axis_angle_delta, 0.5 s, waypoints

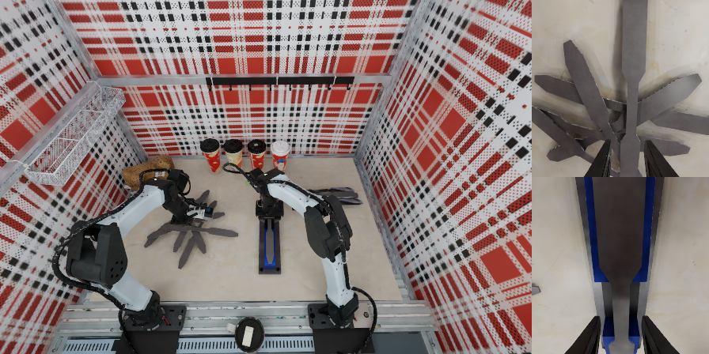R 319 -81 86, -1 0 -100, -2 -100 0, 37. L 309 214 101, 8 -19 -98, -99 8 -10, 29. Camera -131 -67 883, 64 0 -76, -1 -100 -1

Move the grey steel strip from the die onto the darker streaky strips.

right position: 0.1 0.0 -0.3; rotation: -0.30 -0.23 0.93 0.8; gripper: 3.8
left position: -0.4 -0.4 0.2; rotation: -0.85 0.37 -0.37 1.6; gripper: 2.8
